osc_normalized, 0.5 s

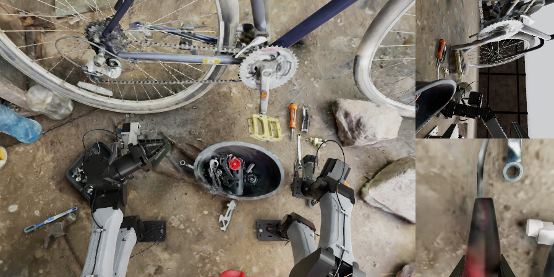R 149 -312 25, 19 10 -98, -12 -98 -13, 26. L 244 135 253, 49 -87 -1, 3 1 100, 48. Camera 50 19 910, 31 -1 -95, -1 -100 1

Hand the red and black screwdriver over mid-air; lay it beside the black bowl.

[0.026, -0.018, 0.036, -0.025, -0.043, 0.003, 1.00, 0.001, 0.000, -0.005, -0.001, 0.006, 0.002, -0.07]
